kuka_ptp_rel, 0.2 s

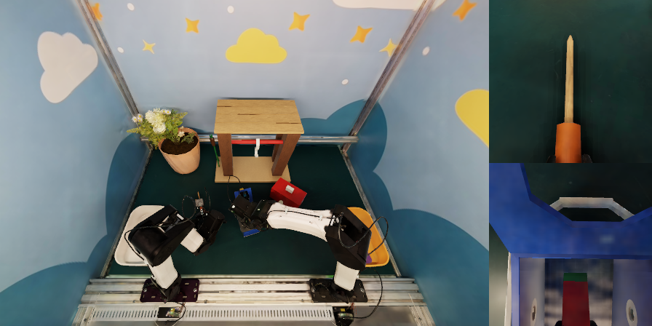R joints 60 107 73 -39 13 39, 245 20 71, 35 11 -93, 31 -95 0, 16. L joints -35 100 17 37 -44 -36, 307 231 15, 81 27 -51, 32 -95 -1, 15. Camera -105 57 884, 64 -2 -77, 0 -100 2

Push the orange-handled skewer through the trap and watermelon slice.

R: PTP_REL {A1 -0.01, A2 0.11, A3 0.07, A4 0.05, A5 0.00, A6 0.01}
R: GRIP(0.0)
L: PTP_REL {A1 0.17, A2 -0.15, A3 0.06, A4 0.09, A5 0.63, A6 0.42}
L: GRIP(0.0)
